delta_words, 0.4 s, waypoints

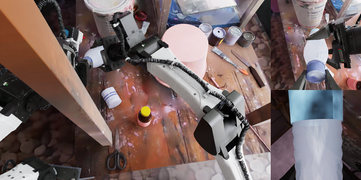R -133 555 364, -77 60 23, 27 63 -73, 59. L -151 494 294, 25 69 68, 96 -11 -24, 31. Camera 718, 0 92 39, 100 0 0

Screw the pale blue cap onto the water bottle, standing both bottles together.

R left 12 up 21 near 18 ccw 3 tipleft 3 close 40 L right 3 down 12 tipaway 7 cw 23 tipleft 23 close 31
